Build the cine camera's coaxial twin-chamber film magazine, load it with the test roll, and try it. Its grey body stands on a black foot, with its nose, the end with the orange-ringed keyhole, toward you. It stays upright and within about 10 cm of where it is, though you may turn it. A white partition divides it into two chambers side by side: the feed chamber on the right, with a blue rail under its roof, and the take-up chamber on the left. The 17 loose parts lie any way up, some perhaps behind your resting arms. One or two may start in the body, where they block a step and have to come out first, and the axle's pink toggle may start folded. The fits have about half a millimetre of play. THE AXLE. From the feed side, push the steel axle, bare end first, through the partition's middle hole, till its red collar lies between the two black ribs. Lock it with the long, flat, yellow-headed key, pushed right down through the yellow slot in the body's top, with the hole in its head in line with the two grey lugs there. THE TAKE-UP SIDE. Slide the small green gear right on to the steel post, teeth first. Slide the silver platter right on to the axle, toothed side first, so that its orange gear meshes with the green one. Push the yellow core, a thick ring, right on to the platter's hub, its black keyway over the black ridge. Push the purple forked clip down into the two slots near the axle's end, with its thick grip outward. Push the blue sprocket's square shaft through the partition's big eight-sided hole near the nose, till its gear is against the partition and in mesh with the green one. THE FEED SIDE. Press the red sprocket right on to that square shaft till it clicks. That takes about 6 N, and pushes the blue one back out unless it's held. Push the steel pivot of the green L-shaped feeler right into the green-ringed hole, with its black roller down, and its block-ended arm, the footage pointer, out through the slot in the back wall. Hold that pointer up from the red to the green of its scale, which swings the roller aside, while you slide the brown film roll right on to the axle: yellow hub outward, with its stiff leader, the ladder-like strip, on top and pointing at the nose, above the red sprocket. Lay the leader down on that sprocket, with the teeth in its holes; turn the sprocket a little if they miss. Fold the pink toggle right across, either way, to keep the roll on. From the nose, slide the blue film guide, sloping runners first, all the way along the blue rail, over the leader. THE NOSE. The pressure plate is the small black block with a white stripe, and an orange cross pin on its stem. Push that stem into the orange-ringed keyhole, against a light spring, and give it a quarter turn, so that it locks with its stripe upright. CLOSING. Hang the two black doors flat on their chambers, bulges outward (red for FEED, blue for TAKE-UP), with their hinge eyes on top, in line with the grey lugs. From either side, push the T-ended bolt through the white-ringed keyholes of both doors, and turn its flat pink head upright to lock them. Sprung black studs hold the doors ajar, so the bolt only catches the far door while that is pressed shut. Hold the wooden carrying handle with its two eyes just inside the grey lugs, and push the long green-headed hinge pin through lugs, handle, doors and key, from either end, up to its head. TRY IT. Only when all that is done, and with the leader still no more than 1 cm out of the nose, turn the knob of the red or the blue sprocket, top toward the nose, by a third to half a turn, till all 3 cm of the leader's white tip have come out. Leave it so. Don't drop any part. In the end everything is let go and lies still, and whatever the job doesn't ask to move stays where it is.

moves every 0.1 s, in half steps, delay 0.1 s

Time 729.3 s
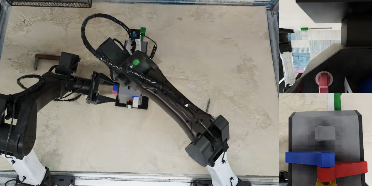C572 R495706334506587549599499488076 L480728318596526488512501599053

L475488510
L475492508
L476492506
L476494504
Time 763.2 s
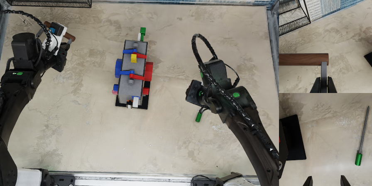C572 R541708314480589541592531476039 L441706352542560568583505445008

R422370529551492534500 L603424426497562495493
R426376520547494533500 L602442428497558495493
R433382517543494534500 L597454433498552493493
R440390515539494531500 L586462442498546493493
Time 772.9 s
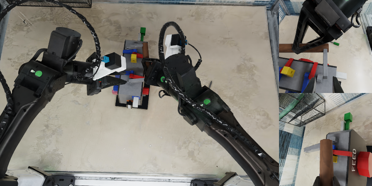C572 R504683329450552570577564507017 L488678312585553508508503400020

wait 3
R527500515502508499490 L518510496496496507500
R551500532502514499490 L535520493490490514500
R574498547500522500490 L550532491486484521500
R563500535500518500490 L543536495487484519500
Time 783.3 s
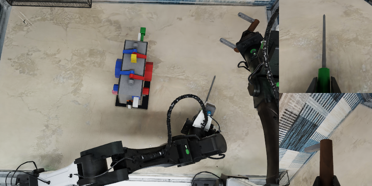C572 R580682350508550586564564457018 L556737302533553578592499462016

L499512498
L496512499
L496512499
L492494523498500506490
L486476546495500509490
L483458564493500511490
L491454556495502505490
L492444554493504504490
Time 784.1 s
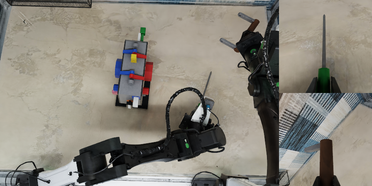C572 R580682350508550586564564457018 L553735310528556578594502465016

L488440544492508506490
L488422551490510506490
L496426538494508500490
L486418544494508500490
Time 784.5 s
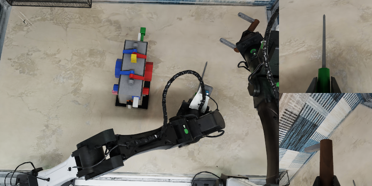C572 R580682350508550586564564457018 L550731318525560576593506465016

L478414542494508500490
L475408547491508502490
L484416537494508498490
L478412537495508497490
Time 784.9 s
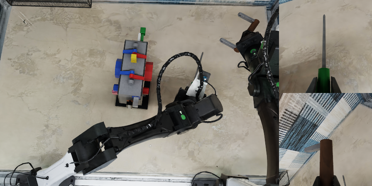C572 R580682350508550586564564457018 L546724326522563575594508465016

L470416533492508500490
L465410538492510500490
L475416533495508497490
L465418530495508497490
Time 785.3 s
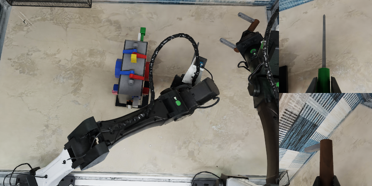C572 R580682350508550586564564457018 L540717333521566572593509465016

L462416527492508498490
L457408530492510498490
L469414523495508497490
R468500502499494502490 L461416521495508497490
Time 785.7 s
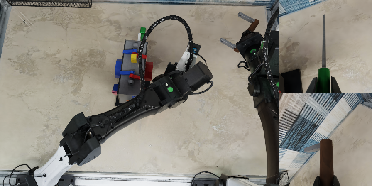C572 R580682350508550586564564457018 L534710339519569570593510465016

R439500502499488502490 L459420516495510497490
R414500504499484502490 L448418517492510498490
R431502502498488501490 L457420515495508495490
R437500502498490499490 L450414518496508493490
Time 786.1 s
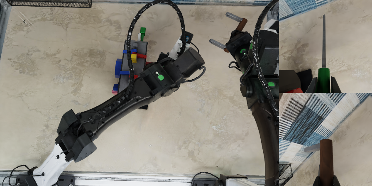C572 R568682350499550586567565463018 L526704343517572568593511465016

R436500499498490499490 L445416512495510495490
R421500495498488499490 L437416512493510496490
R443500497498492501490 L452424508495510495490
R446500494498492501490 L449424505496510493490
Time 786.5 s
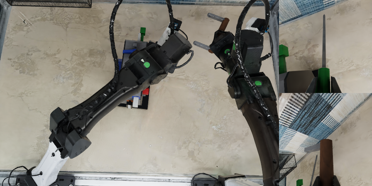C572 R555682350491551586570565469018 L517697348516574565593511465016

R442500491498492499490 L444426500495510495490
R425500488498488499490 L436422499493512494490
R439500490498490499490 L450428501498510493490
R445502489498492499490 L445426496498510491490
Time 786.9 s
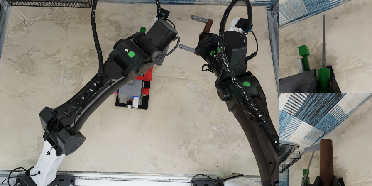C572 R544682348484551584572565474018 L507691350516576563593510464016

R444502485498492499490 L443428489496510493490
R425502480496488499490 L435424489496512493490
R442500484498490499490 L449434490498510493490
R447502482498492499490 L442440491496510493490
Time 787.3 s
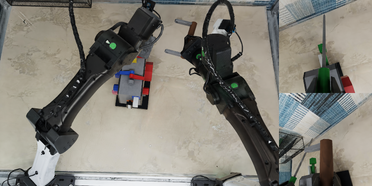C572 R532682345478552583574564479018 L497685351515578560593510464016

R446504477498492499490 L440442486496510491490
R427504470496488499490 L430442483494512490490
R444506477496490499490 L444446485498510491490
R448506478496492499490 L443452481498512491490
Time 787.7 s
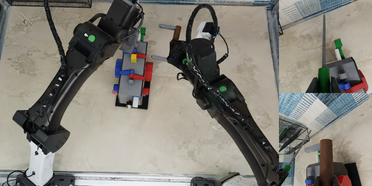C572 R521682341471552580575564485018 L485679352516580559593508464016

R449508474498492499490 L444462477496514493490
R433508465498488499490 L434466474492514492490
R447508473498490499490 L451464481496512491490
R462526479498494499490 L448470478496512491490
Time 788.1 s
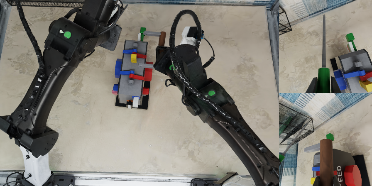C572 R511683336465553577576564490018 L473676351516581556593507464016

R473544485498498499490 L446482471496514491490
R468560479499496498490 L435486466495514488490
R476552483 L452478477501512488490
R489528495 L458472480506512485490
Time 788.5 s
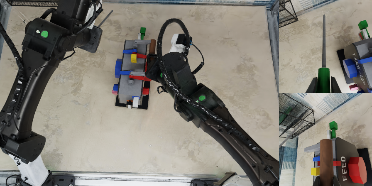C572 R507690332463556574577563492018 L460678347516585551593504464016

R498508506 L461476477507514483490
R503506505504504501490 L449486468505516483490
R503510503 L462478479506512485490
R504512501 L469486477510514484490
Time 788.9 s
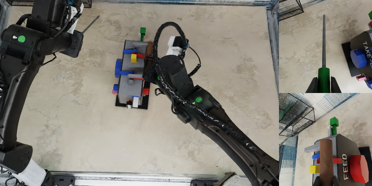C572 R506689333462554576577564493018 L449679343518585549593501464016

R504510501 L474500474510516484490
R502504501 L465518462507516483490
L473498478510512484490
L480496480515514483490
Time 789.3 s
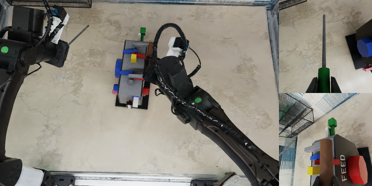C572 R506690333464554576577564492018 L440684337521586546593497463016

L484504475515516481490
L475520460513516481490
L484504475514512485490
L492502475517514484490
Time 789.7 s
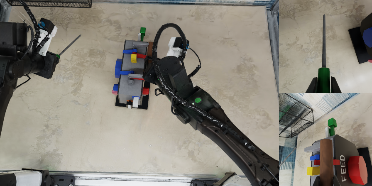C572 R507690333464554576577564492018 L433691330524585546593494463016

L495508474519516482490
L489524462517514482490
L493510473516512486490
L505502483518514486490
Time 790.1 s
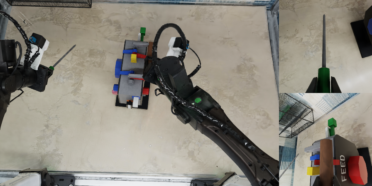C572 R507690333464554576577564492018 L428697323527584547593491463016

L509498490518514486490
L508504486516512486490
L510500486516512488490
L513494491516512488490
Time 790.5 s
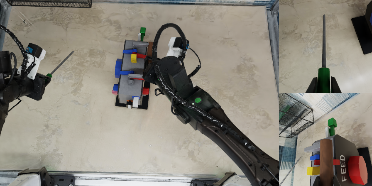C572 R506690333464554576577564492018 L426701320529582549592490462016

L514490495516512488490
L513490497514512487490
L513492497513512489490
L514492495513512489490
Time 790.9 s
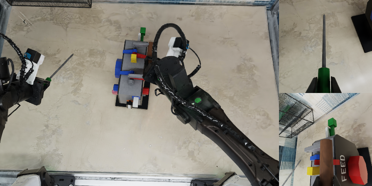C572 R506690333464554576577564492018 L425703318530581550592490461016

L514490495513512489490
L515486498513510489490
L516482502513510489490
L517480505511510489490
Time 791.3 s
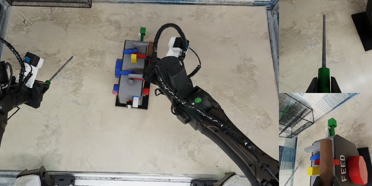C572 R506691333464554576577564492018 L425705317531580551591490461016

L517480505511510490490
L517480505511510490490
L519480505511510490490
L517482505508508492490
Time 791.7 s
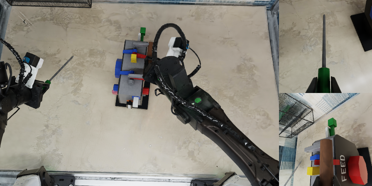C572 R506691333464554576577564492018 L426704317533579552591489459016

L514486504506506493490
L508492502503504495490
L504496501
hold
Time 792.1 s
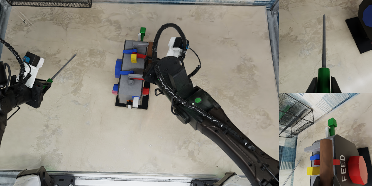C572 R506691333464554576577564492018 L427702317537577553589487457016

hold
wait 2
R502506499
R506510500499500502490
R508514500
